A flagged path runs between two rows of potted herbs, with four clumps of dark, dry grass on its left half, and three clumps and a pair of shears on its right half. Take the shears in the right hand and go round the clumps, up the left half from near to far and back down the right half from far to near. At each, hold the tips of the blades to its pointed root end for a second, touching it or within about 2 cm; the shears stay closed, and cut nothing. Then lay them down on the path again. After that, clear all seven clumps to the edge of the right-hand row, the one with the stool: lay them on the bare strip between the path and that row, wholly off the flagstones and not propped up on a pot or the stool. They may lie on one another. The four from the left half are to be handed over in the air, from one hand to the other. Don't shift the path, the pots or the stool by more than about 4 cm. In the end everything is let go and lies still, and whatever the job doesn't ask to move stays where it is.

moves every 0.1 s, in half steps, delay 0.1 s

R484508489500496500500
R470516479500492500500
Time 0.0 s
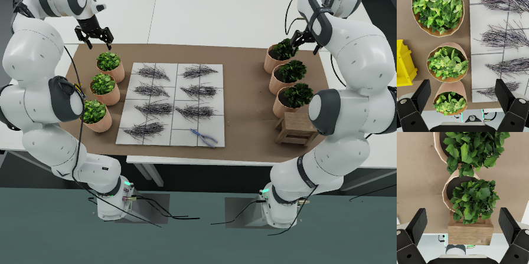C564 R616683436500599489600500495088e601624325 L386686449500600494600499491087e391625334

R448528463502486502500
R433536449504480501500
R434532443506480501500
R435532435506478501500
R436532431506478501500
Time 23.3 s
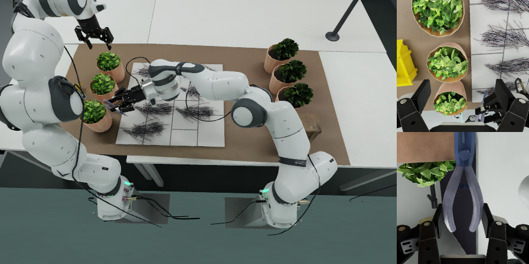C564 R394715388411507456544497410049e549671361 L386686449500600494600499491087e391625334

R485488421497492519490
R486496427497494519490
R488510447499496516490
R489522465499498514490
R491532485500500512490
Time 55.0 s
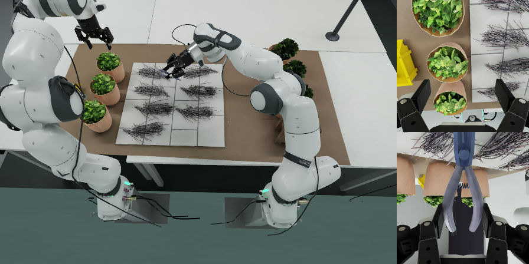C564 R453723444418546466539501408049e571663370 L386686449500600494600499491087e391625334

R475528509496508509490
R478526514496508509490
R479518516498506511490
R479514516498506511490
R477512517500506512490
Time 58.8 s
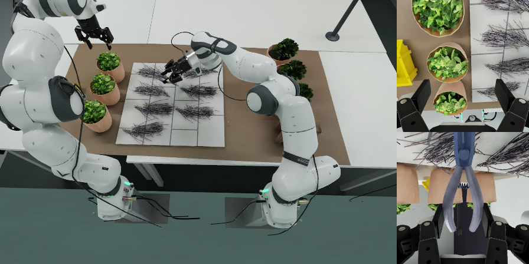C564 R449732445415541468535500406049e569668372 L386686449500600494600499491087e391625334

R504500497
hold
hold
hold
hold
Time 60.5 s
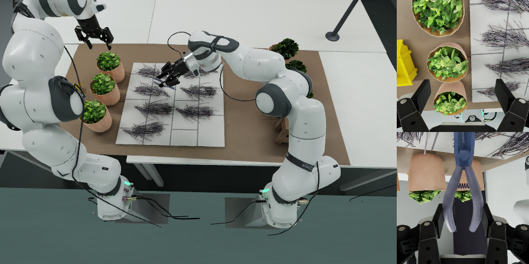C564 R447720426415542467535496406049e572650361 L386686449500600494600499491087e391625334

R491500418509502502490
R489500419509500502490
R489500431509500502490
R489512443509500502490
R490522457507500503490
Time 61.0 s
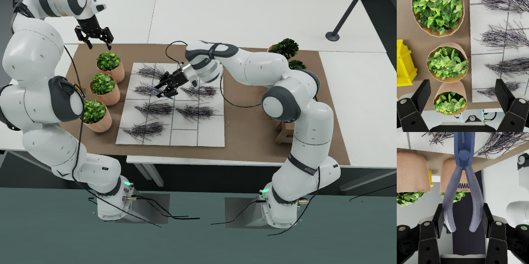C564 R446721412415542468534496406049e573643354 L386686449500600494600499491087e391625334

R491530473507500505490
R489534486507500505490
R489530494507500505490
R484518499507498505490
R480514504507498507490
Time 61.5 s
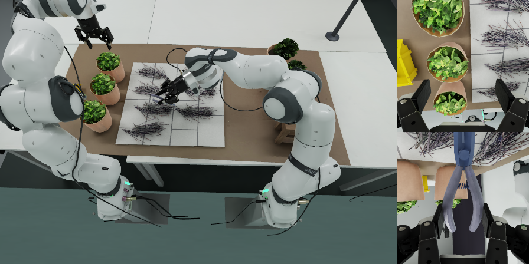C564 R447728407416543468534496406049e573642352 L386686449500600494600499491087e391625334

R479514506507498507490
R479518506507498507490
R477522506505498507490
R477522506505500507490
R475520509505500507490
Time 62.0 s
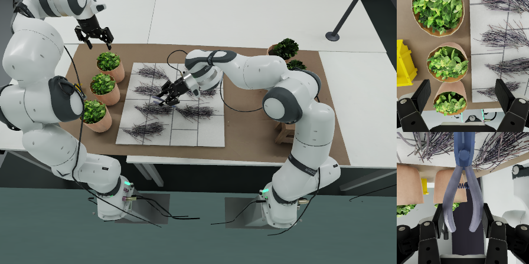C564 R448730407416544468534496406049e573642353 L386686449500600494600499491087e391625334

R475514509505498507490
R475506507505498507490
R475502507505498507490
R475500507507498507490
R475500507507498507490
R475500507507498507490
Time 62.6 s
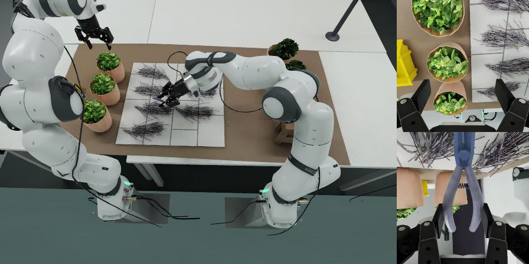C564 R448732407416544468534497406049e572643354 L386686449500600494600499491087e391625334

R477500508505500505490
R479500508
R485500509
R491500508
R497498505
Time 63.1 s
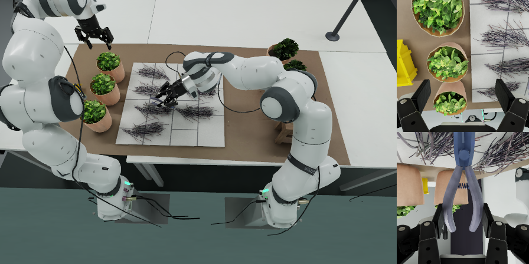C564 R445732408415542469534500406049e571645355 L386686449500600494600499491087e391625334

hold
R502496500
R504496497
R504496497
R504498497
R504498497
R504498497
R504498497
R504498497
R504498497
R504498497
R504498497
R504498497
R504498497
R504498497
R503500495
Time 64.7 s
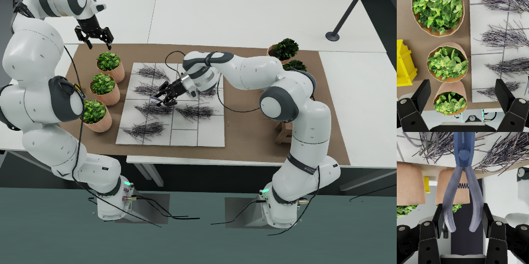C564 R444732409415542469534500406049e571645355 L386686449500600494600499491087e391625334

R503500495
R503502495
R504502497
hold
hold
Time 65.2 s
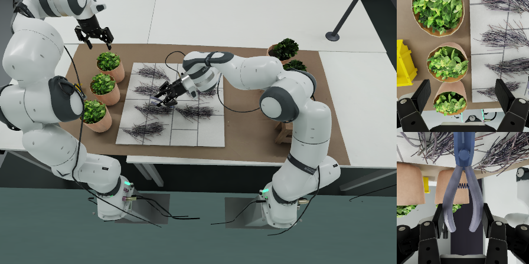C564 R444732408415542469534500406049e571644354 L386686449500600494600499491087e391625334

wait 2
R501470496502502489490
R502442489506502478490
R527450469510504466490
R550472450516504454490
R554496451515504461490
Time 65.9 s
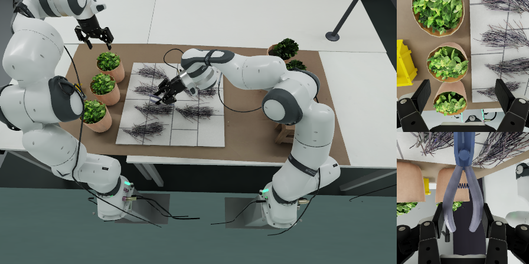C564 R446725406419551471532497405049e573640349 L386686449500600494600499491087e391625334

R568522449515504461490
R576540451515504463490
R581550452515504461490
R582550450515502461490
R582544448515502459490
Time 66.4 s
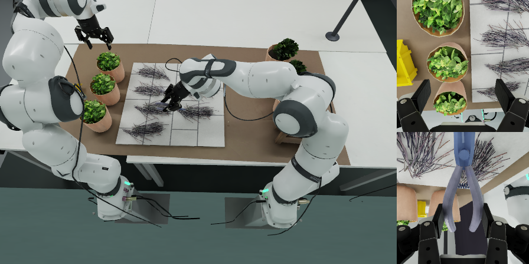C564 R457730395431569478528496404049e576631335 L386686449500600494600499491087e391625334

R578538449515502461490
R578534449517504460490
R578534449517504462490
R576532449517504462490
R578532449517502462490
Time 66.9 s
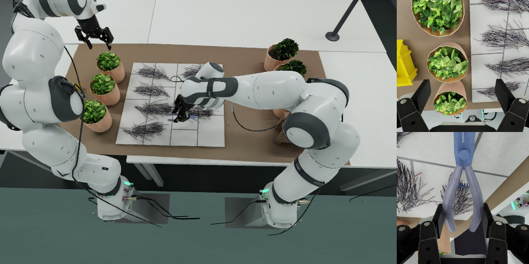C564 R471737385449585484524496403049e579626325 L386686449500600494600499491087e391625334

R578532451517502462490
R573528454516502466490
R568536459516502468490
R562544462517502470490
R542560476514500477490
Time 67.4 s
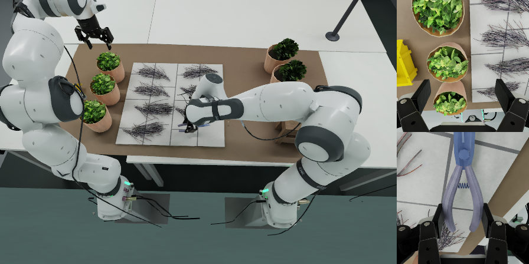C564 R485745375469594490519497402049e582624317 L386686449500600494600499491087e391625334

R522570486512498486490
R506562497509496494490
R493552505506494497490
R483544509506494499490
R478538510504492499490
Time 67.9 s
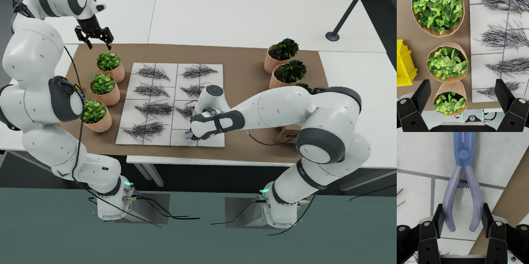C564 R491755372474596494517498401049e582624317 L386686449500600494600499491087e391625334

R477528508504492499490
R477520506504492499490
R477512508506490499490
R477508508506490501490
R477506508506490501523
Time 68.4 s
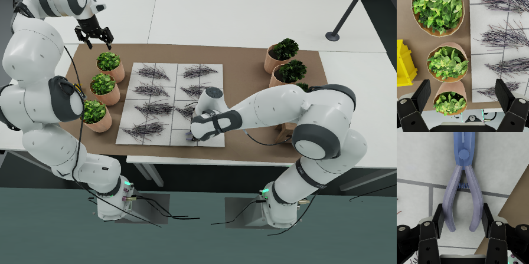C564 R491757372474596493517498401049e580625320 L386686449500600494600499491087e391625334

R477506508506490499523
R479506506504492499523
R481506506502496500517
R487506505500500500505
R494506503
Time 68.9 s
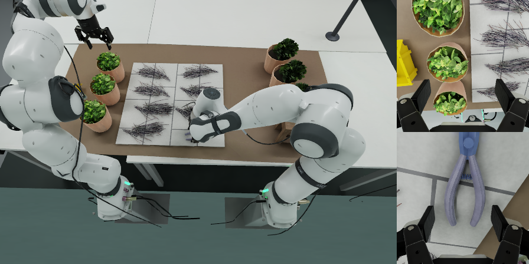C564 R488758373474597495521501402072e579625321 L386686449500600494600499491087e391625334

hold
hold
R504496501
R504496501
R504496501
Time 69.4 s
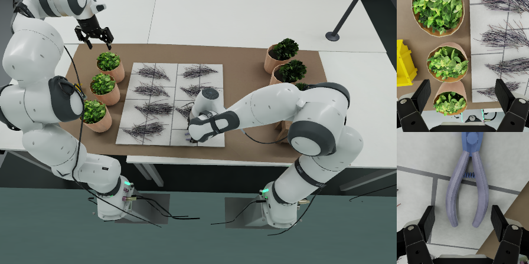C564 R487759373474597495520500402072e578626322 L386686449500600494600499491087e391625334

R504496499
R504462501
R505428503500504498500
R509400529500512490500
R518380552499520484500
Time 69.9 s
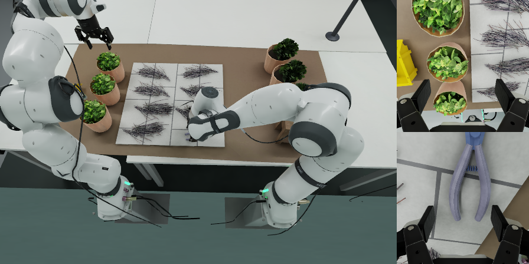C564 R486754375475597496518500402072e579625321 L386686449500600494600499491087e391625334

R522404575499524482508
R525440587498526480508
R523474589496526480508
R517500590494526481505
R509512592494526481505
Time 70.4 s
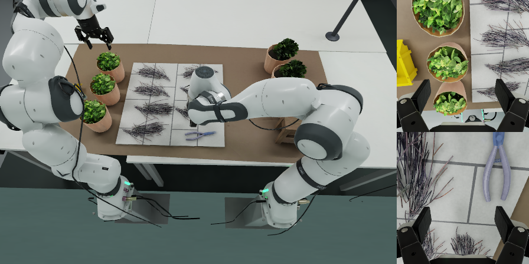C564 R491740390486599502501502400079e582625321 L386686449500600494600499491087e391625334

R503516593492524481505
R498516565493516487500
R497520558492514489500
R499522549494512489500
R502522544493512487500
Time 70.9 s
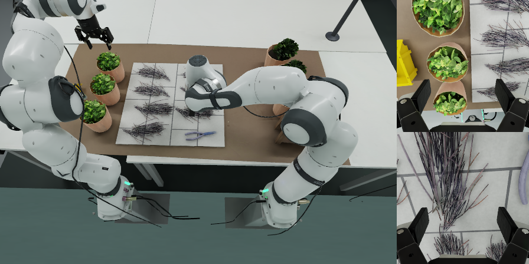C564 R492742405494600502488502401084e578628330 L386686449500600494600499491087e391625334

R500518533494510491500
R498522521495506493500
R498526509495504495500
R498526500495502495500
R500526498495500495500
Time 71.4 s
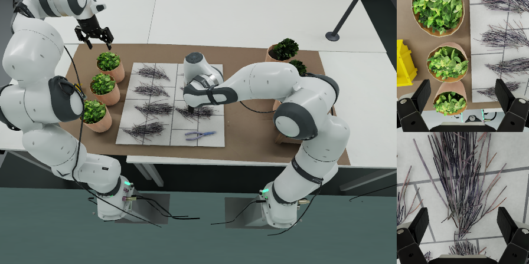C564 R492746410498600502483501402084e575631336 L386686449500600494600499491087e391625334

R498524498
R496522499
R496522501498500498500
R494520501
R494514501
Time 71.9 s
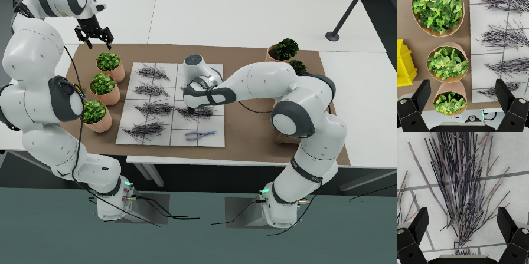C564 R493749410500600500482500402084e574632337 L386686449500600494600499491087e391625334

R492510500
R492508500
R492506500
R492506500
R494506499
R494504501
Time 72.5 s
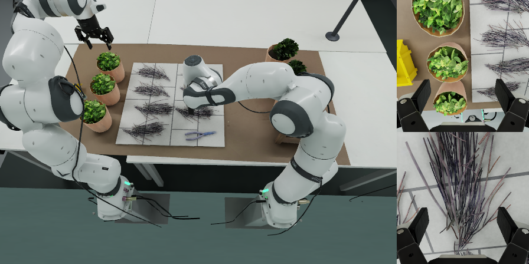C564 R492750410500600500482500402084e573633338 L386686449500600494600499491087e391625334

hold
hold
hold
hold
hold
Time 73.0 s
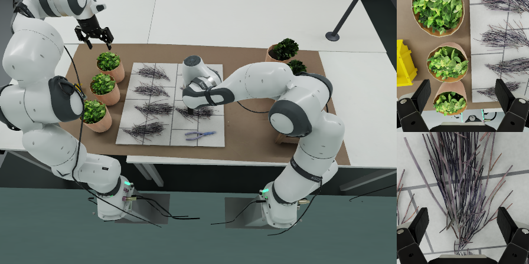C564 R492751410500600500482500402084e573634339 L386686449500600494600499491087e391625334

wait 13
R502518498
R502536498
R502554498
R502570500
R502558500
R502540502
R501520504
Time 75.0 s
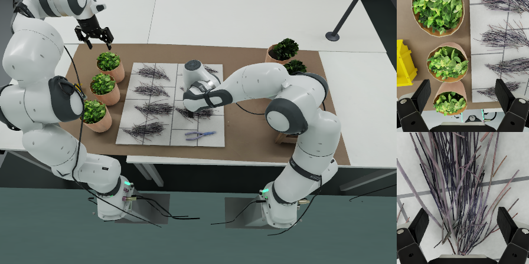C564 R492759409500600498482498402084e571635341 L386686449500600494600499491087e391625334

R501508504
R501504504
R503504504
R504506501502500500460
R504506499502502498460
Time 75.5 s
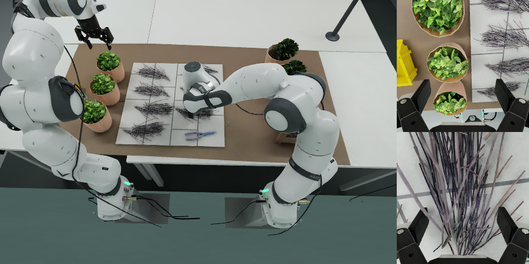C564 R492760410500600500483500401084e571636342 L386686449500600494600499491087e391625334

R504504497500502498460
R500502498500502500460
R500502500500502500460
R500502500500502500460
R500502500500502500460
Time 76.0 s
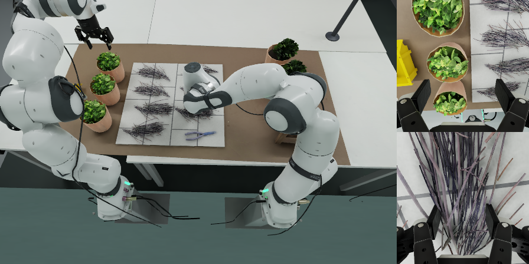C564 R492760410500600500484500401058e571635341 L386686449500600494600499491087e391625334

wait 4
R502466502500496500490
R505430503500490500490
R525404516500476500490
R550384525498462498490
R574402535498454498490
R587430541496452501490
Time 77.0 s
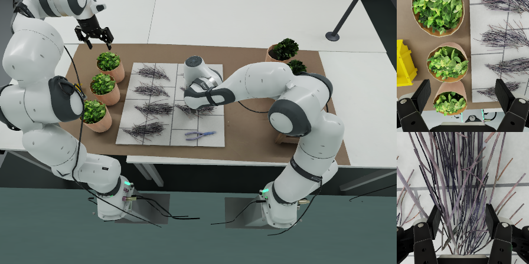C564 R497748414501600503498503400058e574633339 L386686449500600494600499491087e391625334

R570460527492462501490
R569484522490462502490
R570492517490460502490
R559492511491464504490
R566488516491464504490
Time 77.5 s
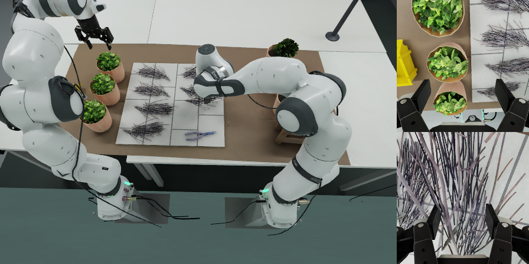C564 R511745424502600503523503403058e579631338 L386686449500600494600499491087e391625334

R569484520493460503490
R560482515493464505490
R566480516493464505490
R571482519491460506490
R559482513493466505490
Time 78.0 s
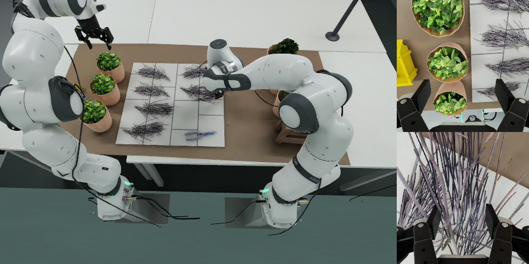C564 R523746431503600503544502410058e582631339 L386686449500600494600499491087e391625334

R564482516491464506490
R566482518491460506490
R558482514491464506490
R561482519493464505490
R563480523493460505490
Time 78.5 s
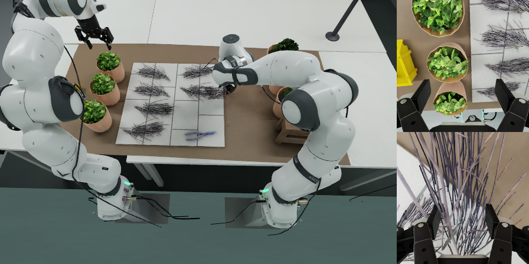C564 R537746438503600503563501422058e586630340 L386686449500600494600499491087e391625334

R552480519493466505490
R557480524493464505490
R561480531493460505490
R550480527493464505490
R555482532491462506490
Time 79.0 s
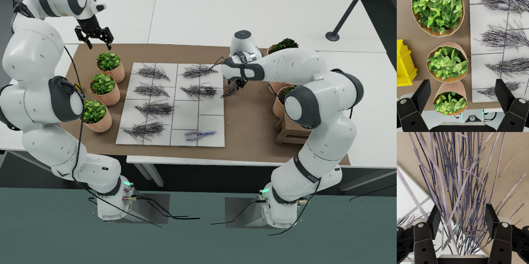C564 R550745445503600504579500439058e588631341 L386686449500600494600499491087e391625334

R558486538491460506490
R549488533491464506490
R553492541491462508490
R557496544491460508490
R546496540491464508490
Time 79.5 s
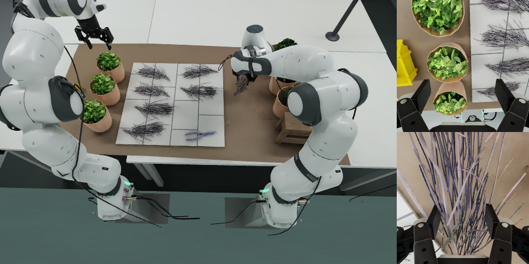C564 R563744451503600503591499459058e591631344 L386686449500600494600499491087e391625334

R549502542493464505490
R551506543493462505490
R549520542493464505490
R546532540493466505490
R533546533493474505490
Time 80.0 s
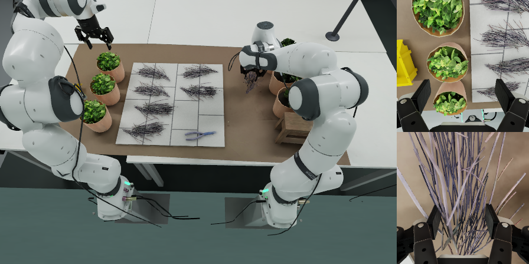C564 R575747457502600502598498479058e594634348 L386686449500600494600499491087e391625334

R517550527495480505490
R507548525497486505490
R500532520499490504490
R497522519499492504490
R499516516499494504490
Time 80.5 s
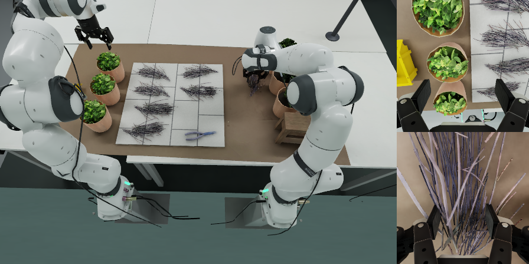C564 R577756459502600500599499485058e595638353 L386686449500600494600499491087e391625334

R499514514499494504490
R501514514499494504490
R501516514501494504490
R501518514501494504490
R500518512
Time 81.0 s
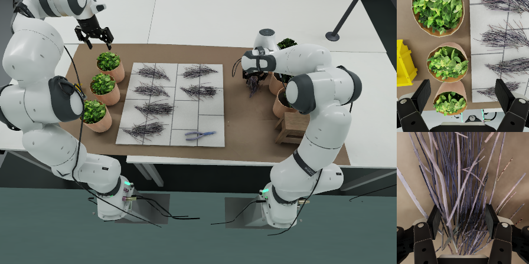C564 R577759460501600500599499486058e595639355 L386686449500600494600499491087e391625334

R500514510
R500506510
R502500510
R502498510
R502496510
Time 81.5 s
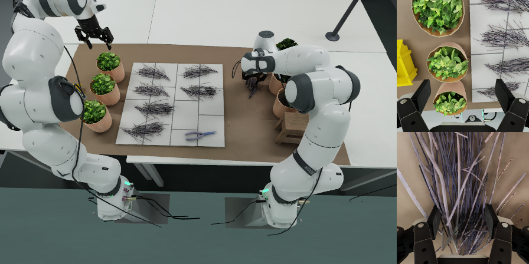C564 R577761460501600500599499486058e595640356 L386686449500600494600499491087e391625334

R501496508
R500496508
R497498507
R495500505
R492502501
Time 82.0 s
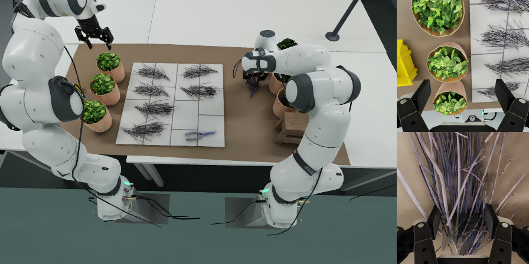C564 R578760461501600501599500489058e596640356 L386686449500600494600499491087e391625334

R494502499
R496500499
hold
R499498496
R499498496
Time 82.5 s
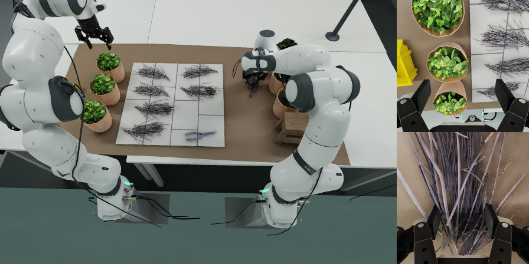C564 R578761462500600501599500489058e596640357 L386686449500600494600499491087e391625334

R499498494
R499498496
R497498496
hold
hold
R498498498498502500514
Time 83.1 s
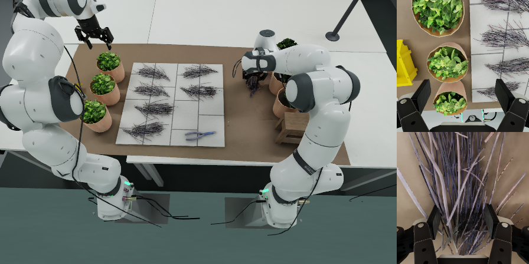C564 R577761461500600500599500489058e596640357 L386686449500600494600499491087e391625334

R500498498500502500514
R498498500500502500514
R498500500500502500509
hold
hold
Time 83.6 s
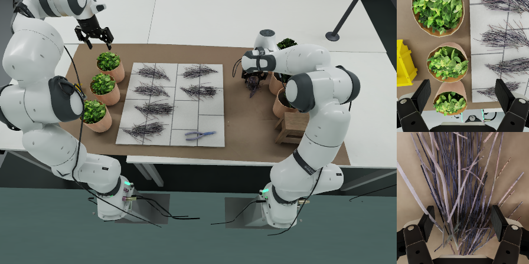C564 R577761461500600500599500488071e596640357 L386686449500600494600499491087e391625334

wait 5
R498464498500494500500
R498428498500486500500
R478400494500470500500
R459382487500458500500
R435402480502450500500
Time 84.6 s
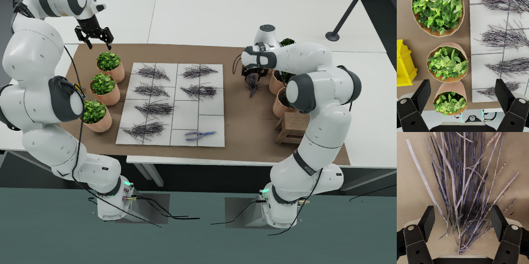C564 R575751462500600499600500497071e595639355 L386686449500600494600499491087e391625334

R420432474502446500500
R439466477500458500500
R439488477500458500504
R437500481500456498500
R448500485500462498500
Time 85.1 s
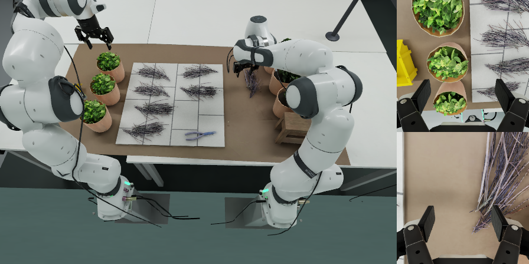C564 R560742458499600500597501523075e592635350 L386686449500600494600499491087e391625334

R440502483502458498500
R434502486502456498500
R447502490501460496500
R441504491503458495500
R436506494503454493500
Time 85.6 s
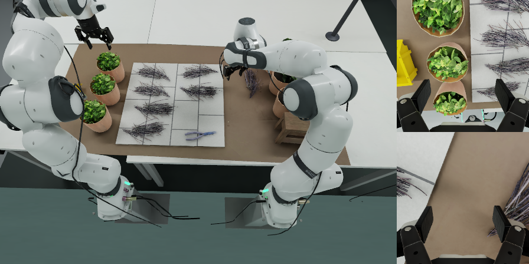C564 R545741454497600499590503544075e589636350 L386686449500600494600499491087e391625334

R449506499503458493500
R441506499503456493506
R437506500503454493506
R448506504503460493505
R441506501505458493500
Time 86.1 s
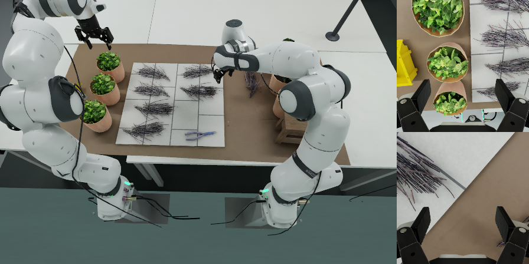C564 R531741450497600498577503564081e586637351 L386686449500600494600499491087e391625334

R435506502505454495500
R448506504503458495500
R439506501503456495500
R435506502505454493500
R444506506505460493500
